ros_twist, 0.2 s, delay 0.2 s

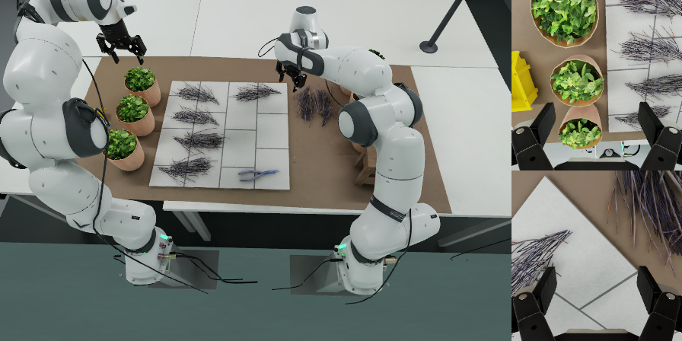R 662 -125 94, -4 8 -100, -67 -74 -4, 78. L 541 461 310, -6 0 -100, -5 -100 1, 87. Camera -239 -29 1036, 45 2 -89, 5 -100 0

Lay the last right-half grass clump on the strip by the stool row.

right_twist: {linear: {x: 0.024, y: 0.121, z: 0.000}, angular: {x: 0.06, y: 0.05, z: -0.66}}
right_gripper: {position: 0.084}
left_twist: {linear: {x: 0.000, y: 0.000, z: 0.000}, angular: {x: 0.00, y: 0.00, z: 0.00}}
left_gripper: {position: 0.087}
